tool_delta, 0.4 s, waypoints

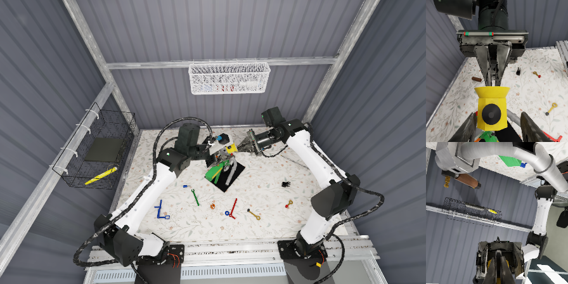R 89 575 431, -91 39 -14, 25 24 -94, 6. L 50 555 409, 87 39 31, 23 23 -95, 49. Camera 898, -1 77 64, 100 1 0

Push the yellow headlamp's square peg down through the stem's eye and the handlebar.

R500500500500500500494 L510494510502503501501
